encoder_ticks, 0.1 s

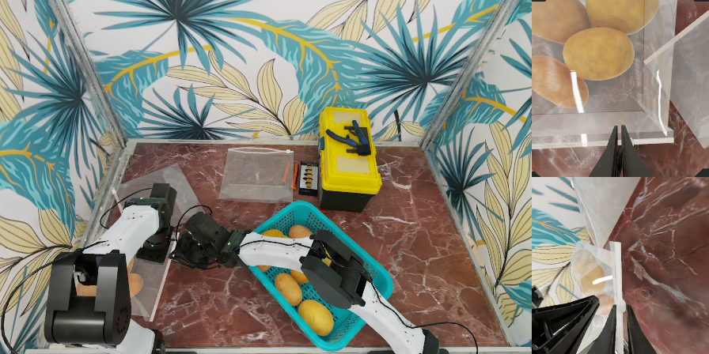R joints 61 144 110 -4 -15 78, 264 296 45, 11 79 -60, -9 -59 -80, 11. L joints -1 86 54 -54 -16 -84, 260 343 69, 5 27 -96, 99 -12 2, 4. Camera -118 68 875, 63 -3 -78, -1 -100 3
2742,3685,3298,2000,1874,2930,11,2035,3032,2666,1434,1870,1087,4

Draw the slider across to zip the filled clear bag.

2690,3719,3382,1935,1837,2891,5,2033,3033,2664,1415,1876,1092,0
